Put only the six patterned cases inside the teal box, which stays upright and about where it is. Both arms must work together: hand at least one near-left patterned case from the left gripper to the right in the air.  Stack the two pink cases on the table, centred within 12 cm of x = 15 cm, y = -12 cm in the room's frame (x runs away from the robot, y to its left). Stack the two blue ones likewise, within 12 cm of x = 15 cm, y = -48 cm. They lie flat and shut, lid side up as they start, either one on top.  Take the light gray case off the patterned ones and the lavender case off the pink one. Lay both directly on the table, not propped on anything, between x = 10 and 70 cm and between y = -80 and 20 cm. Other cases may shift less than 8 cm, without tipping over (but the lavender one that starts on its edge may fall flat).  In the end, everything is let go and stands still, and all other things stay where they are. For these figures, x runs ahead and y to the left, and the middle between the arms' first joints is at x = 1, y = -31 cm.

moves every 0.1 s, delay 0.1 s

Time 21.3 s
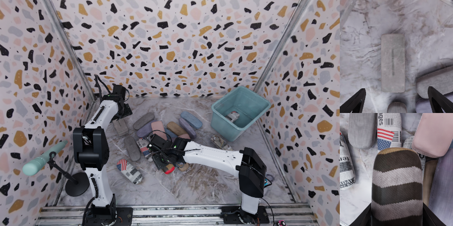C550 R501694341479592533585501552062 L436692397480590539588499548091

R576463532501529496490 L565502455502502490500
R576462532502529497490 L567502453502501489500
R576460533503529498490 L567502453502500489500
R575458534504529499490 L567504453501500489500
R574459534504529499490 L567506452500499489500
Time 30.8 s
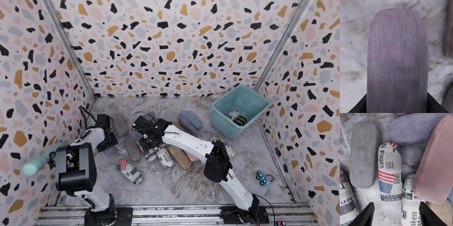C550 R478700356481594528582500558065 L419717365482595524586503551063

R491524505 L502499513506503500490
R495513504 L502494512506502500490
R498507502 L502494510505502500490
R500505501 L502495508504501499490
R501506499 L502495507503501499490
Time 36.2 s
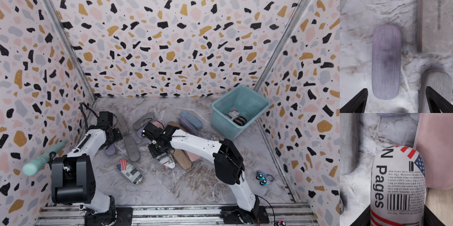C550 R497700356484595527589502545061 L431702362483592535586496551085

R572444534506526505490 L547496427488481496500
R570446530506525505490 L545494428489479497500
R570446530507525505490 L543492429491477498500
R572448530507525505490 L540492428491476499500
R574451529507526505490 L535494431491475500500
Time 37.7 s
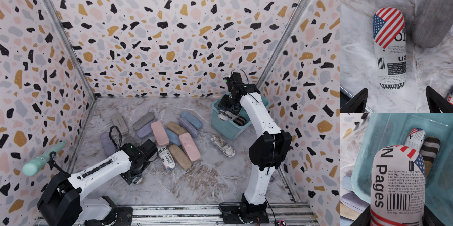C550 R589675400512591539582514444061 L463705325484597517567498574085

R561501532505524504490 L492502493497497503500
R539518529503517502490 L492502493497497503500
R518533527501511501490 L492502493497498503500
R503544525500506500490 L492502493497498503500
R495546529501503499490 L492502493497498503500
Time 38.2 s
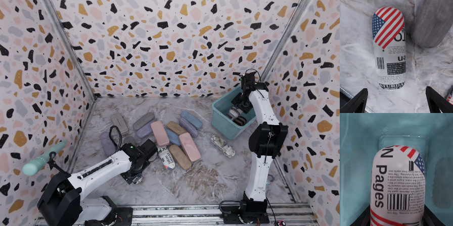C550 R608689410517593532567513427061 L463705325484597517567497575085

R495541528502502499490 L492501493497498503500
R495533527504502498490 L492501493497498503500
R496519523505502498490 L493501493497498503500
R496507521506502498490 L493501493497498503500
R496495517507501498490 L493501493497498503500
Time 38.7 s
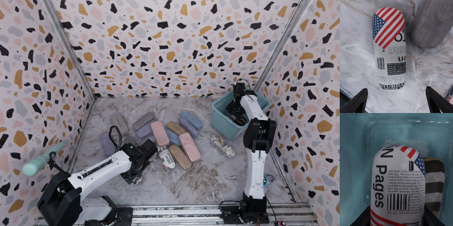C550 R607709416516595526566509426061 L463705325484597517566497575085

R496486515508501498490 L493501493497498503500
R496481512508501498490 L493501493497498503500
R496482511507501498490 L494501494498498503500
R496482510506501498490 L495501496498499502500
R496482509506501498490 L497501498
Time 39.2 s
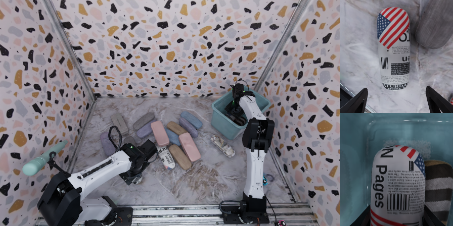C550 R607710417516595527566510426061 L462706323482597515565500576085

R496483509506501498490 L498500499
R496484507505501498490
R496484507505501498490
R496485507505501498490
R496484507505501498490
R496485507505501498490
R496484507505501498490
R496484507505501498490
R496485507505501498490
R496484507505501498490
R496484507505501498490
R496484507505501498490
R496484507505501498490
R496484507505501498490
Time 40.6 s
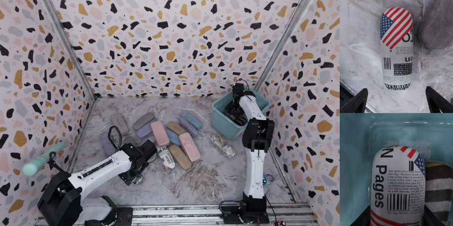C550 R607710418517595528566511426061 L461706323482597514565501576085

R496486506505501498490
R497488504504501498490
R499490503503501499490
R502491502503501499490
R502491502503501499490
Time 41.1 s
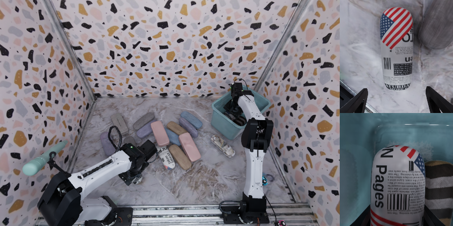C550 R606708419518594530566511425061 L461706323482597514565501576085

R502491502
R502491502
R502491502
R502497504 L499507502
R502502507502500500490 L498514502501499499500
R502507509 L497523503
R502512510500500500490 L497527505
R502511507500500500514 L499528508502501497500
R502508503499500500514 L501527510503501497500
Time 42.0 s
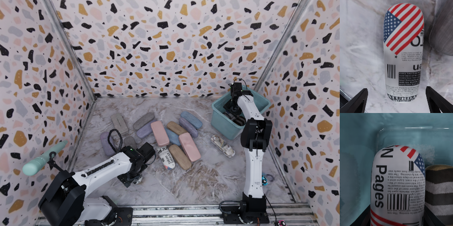C550 R606711422518593531566512425061 L458714323480597512563503577085

R502502500499500500513 L503524511504502497500
L504522511504502497500
R501493494500500500500 L504516510503502497500
R501486487 L503512509503501497500
R501467480500500500500 L504507507503501497500
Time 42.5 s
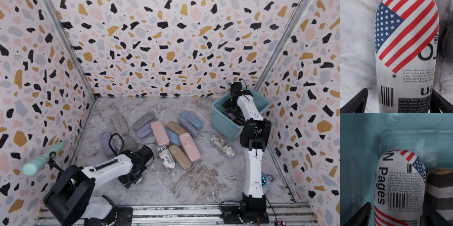C550 R606711422518593531566512425074 L458721325481597513563502578085

R500441476504499500500 L504504504502502498500
R500419472507499500500 L503503502501502498460
R500411470509499500500 L503503501501502499460
R500415468508498501515 L502502501501501499460
R499427464504498501515 L502502500500501499460
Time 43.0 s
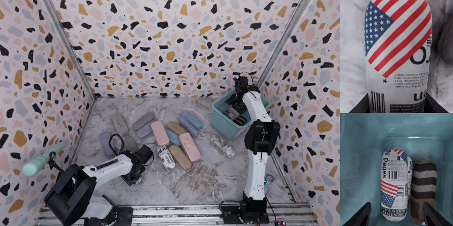C550 R606686415519590540566519427080 L458722326482597515563500577062

R479445463504492511508 L502502500500501499460
R460455465507487520500 L502502500500501499460
R441465465510481529500 L500491498
R429468471515478535500 L499480497
R421473478518477538500 L498458495501502498490
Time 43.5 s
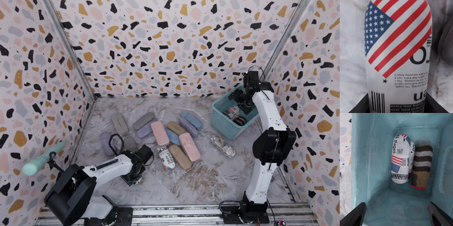C550 R594672401495589546567537436088 L457721325482597514564501577062

R417475483520476540500 L498438496503502496490
R416476485521476542500 L514439513508507485490
R416475485522476542500 L527452525511511477490
R417475484523476543500 L540466534514516470490
R417478481523476543500 L551469542517519465490
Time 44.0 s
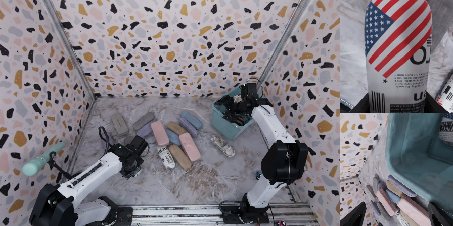C550 R565673393446567552553574460088 L461703330499597523566483574062

R418478480524476544500 L559462552523521460490
R421474480526477544500 L563456557526522458490
R424471481528477543500 L566451559529523457490
R426470482529478542500 L567449559530523457490
R434474490524483533500 L567448558530523456490
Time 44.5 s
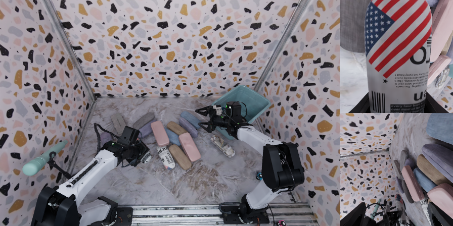C550 R537675387414525545520597483088 L479695348545581538560441555062

R439481494518486524500 L565446557531523456490
R454479495514490516500 L564441555532523455490
R473472499512495510500 L563435554534522454490
R491469503512499507500 L557432547533520456490
R498477504510500505500 L550429540532519459490
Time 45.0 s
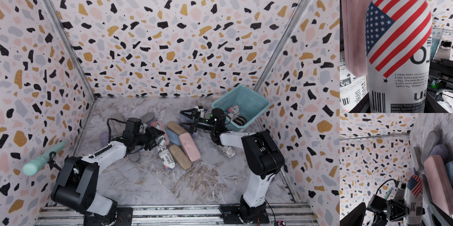C550 R518673386407504536503600495088 L499690368581543540532411532062

R502489501506500503500 L538431527529515467490
R502493500504500502500 L528431517527513474490
R502494500504500501500 L520435509525510480490
R502495500504500501500 L517444506522510483490
R502495499504499501500 L513457502518508487490
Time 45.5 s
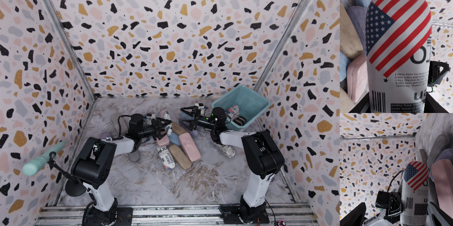C550 R518672387407502537501600496088 L508680378592513538508401515062

R502495499504499501500 L511465498514507491490
R502495499504499501500 L509468496513506493490
R502495499504499501500 L508469495512506494490
R502495499504499501500 L508471496512505495490
R502495499504499501500 L508472496512505495490
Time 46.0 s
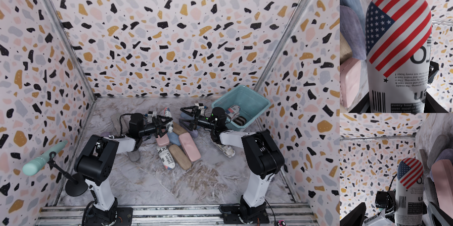C550 R518672387407502537501600497088 L509679379592509537505401513062

R501496499504499500500 L508472496512505495490
R500498499 L507472496512505495490
L507472496512505495490
L507473496512505495490
L507473496511505495490
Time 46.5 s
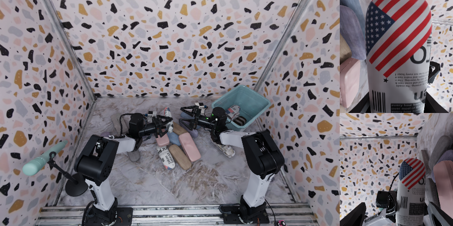C550 R518671387407501537500600498088 L509678379593509537504401513062

L507473496511505495490
L507474496511505496490
L507474496511505496490
L507474496511505496490
L507474496511505496490
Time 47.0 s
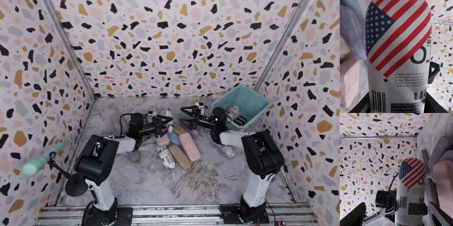C550 R518671387407501536501600500088 L509678379593508537504401513062

L507474496511505496490
L507474496511505496490
L507476496511504496490
L505481496509503497490
L502487498506502498490
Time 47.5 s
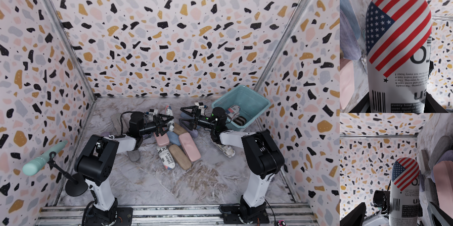C550 R518671386407501536501600500088 L510674378594504534502400507062

L500490499505501498490
L500491500504500498490
L499492500504500498490
L499493500503500499490
L499494500
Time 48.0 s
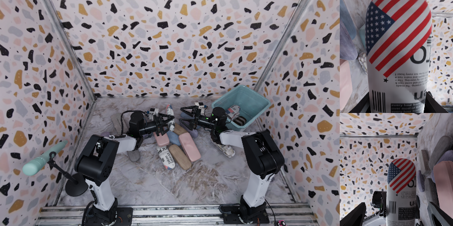C550 R518671386407501536501600500088 L511673378594503533501400505062

L499495501
L499495501
R494502502499500501500 L499495501
R488505504 L499495501
R481508508497501501500 L499495501
R474509508496500501500 L499495501
R471506508496501501500 L499495501
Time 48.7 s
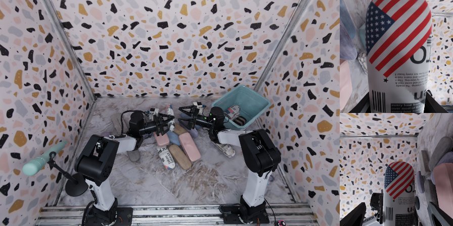C550 R514673389406500535500600500088 L511673378594503533501400505062

R473504509497502501500 L500496500
R478503510497503501500 L500497500
R481503510496503500500 L500498500
R486504509496503500500 L499498500
R489505506495502499500 L499498500
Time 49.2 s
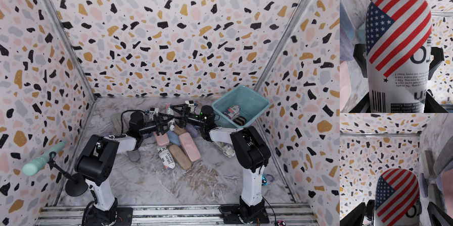C550 R505672392406498535499600502088 L511672378594502533501400503062

R493508504495502499500
R496509502494502499500
R497509501495501499460
R498508501495501499460
R498508500495501499460
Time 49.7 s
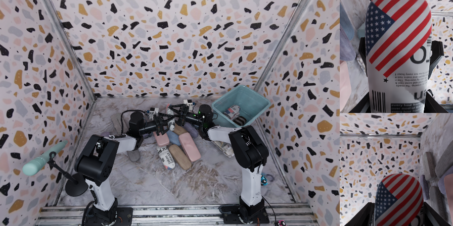C550 R504672393407499535499600501061 L511672378594501533501400503062

R498507500496501499460
R498507500496501499460
R498507500495501499460
R498507500495501499490
R498507500496501499490
R498507500496501499490
R498507500496501499490
R498507500496501499490
R498506500496501499490
R498506500496501499490
R498506500496501499490
R498506500496501499490
R498506500496501500490
R498506500496501500490
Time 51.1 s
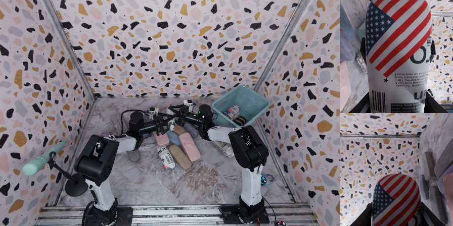C550 R504672393407499536499600500061 L511672378594502533501400504062

R498505500497501500490
R498505500
R499505500
R499505500
R499505500
R498505500
R499505500
R499505500
R499505500
R499505500
R499505500
R499505500
R499505500
R499504500
R500504500
R500504500 L501498500
R500503500 L501498500
R500503500 L501498500501500500526
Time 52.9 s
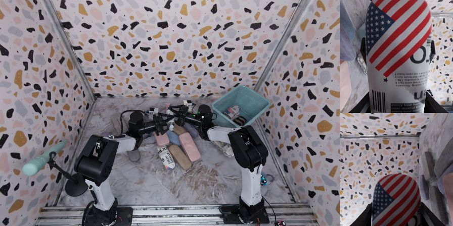C550 R503673393407499536499600500061 L510672378594502533501400504062

R500503500 L501499500501500500526
R500503499 L501499500501500500523
R502496498 L501504501
R503495498503498500490 L501504501497500500500
R503495498504498500490 L501504501496500500500
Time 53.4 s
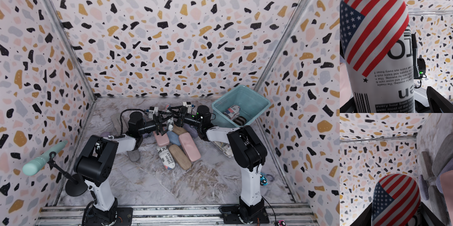C550 R503675393407502538499600494061 L510671378594501533501400499087

R502495498504498500490 L501504501496500500500
R502495498504498500490 L501504500496500499500
R502495498504498500490 L501504500496501499500
R502495498504498500490 L491504496496501500500
R502495498504498500490 L480504493496500500500
R513492498504498500490 L460505485496500500500
R525490499504498500490 L444506480495500501500
R545486499503500497490 L467513480495495513500
R563477502504502494490 L499522479494492525500
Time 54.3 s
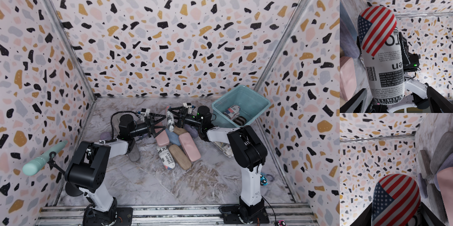C550 R506679393407505537501599490061 L495668374592501539503400496087

R574465504503507484490 L527535478491489535500
R575458504503509475490 L531551482487484541500
R572465501499511467490 L523560491485477545500
R572477503496512463490 L515564494486473547500
R576494501491514460490 L510561493488471549500
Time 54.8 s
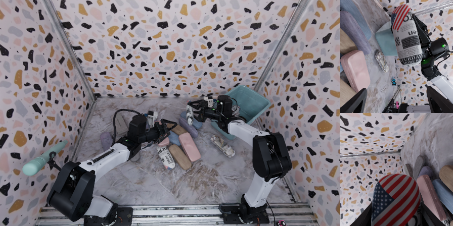C550 R535667399419530551526595486061 L513672363581535548542410495087

R581505499487516458490 L506557493490471549500
R583507497485517457490 L503556495491470550500
R584503497486516457490 L500560494491469552500
R585507499486516457490 L496560491492468553500
R587514498484517457490 L493556488494468553500
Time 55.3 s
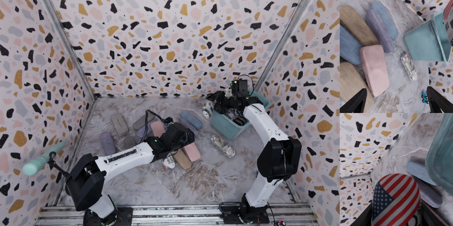C550 R564665404458568560561570463061 L528682357542567562581442508087

R588515497483518457490 L490551486495468553500
R589510497484519458490 L486547485497469553500
R590505498485519458490 L482547494498473548500
R591502498486520458490 L477547503498477543500
R585511499486518462490 L470541512498482534500
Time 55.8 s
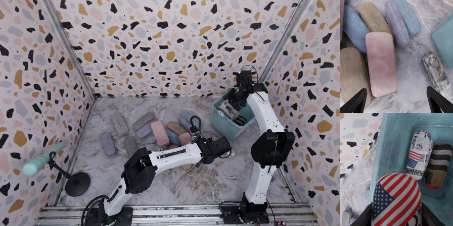C550 R594671408510587549574527438061 L543695353494575565594482530087

R578520499486516466490 L468534518499487526500
R561535500487511477490 L467526516498490521500
R546543503489508486490 L473522515499493517500
R535546506492505492490 L477520509499494515500
R530549510494504495490 L476522502498495515500
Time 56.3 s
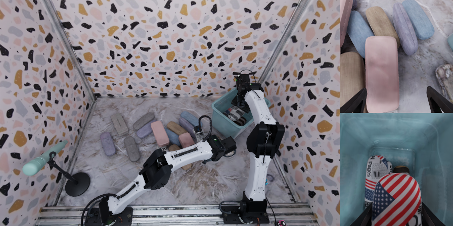C550 R614687409538588529567495426061 L542699360482573565592490537087

R526545512495503497490 L476521499497496515500
R523539512497503497490 L477520499498496514500
R520526509498503498490 L477520499498496514500
R518514508500502498490 L477520500498496514500
R515502506502501498490 L477520499498496514500
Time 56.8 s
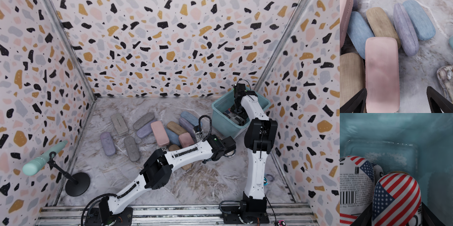C550 R619706411540590520565488425061 L542700360481573565592490537087

R512495506503501498490 L477520499498496514500
R509493505503501498490 L477520499498496514500
R508493504 L477520499497496514500
R508493503 L477520499497496514500
R508493503 L479519499497496513500
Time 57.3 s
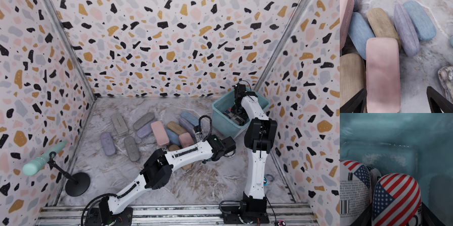C550 R620707412540589520565488425061 L541701360480573565593493537087

R509493503 L480515499498496511500
R509493503 L481513500498496510500
R508493503 L482512500498496510500
R508493503 L482512500498496510500
R508494503 L482512500498496509500
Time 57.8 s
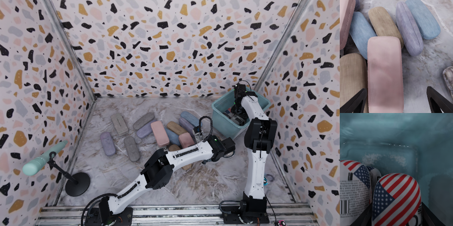C550 R620706412540589520565488424061 L540701360478573565593494537087

R508494503 L482512499498496509500
R508494503 L482513499498496510500
R508494503 L482513499498496510500
R508494503 L482513499498496509500
R508494503 L483512499498496509500
R507495502 L483512499498496509500
R507495502 L483512499499496509500
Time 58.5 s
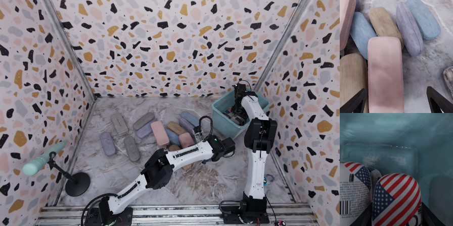C550 R620706413540589521564489424061 L540701360478573565593495537087

R507495501 L483512500499496509500
R507495501 L483512499498496509500
R507495501 L483513499498496509500
R508495501 L483513499498496509500
R508495501 L483513499498496509500
R507495501 L483513499498496509500
R506495501 L483513499498496509500
R505496501 L484511499498497508500
R505496501 L487506499499498506500
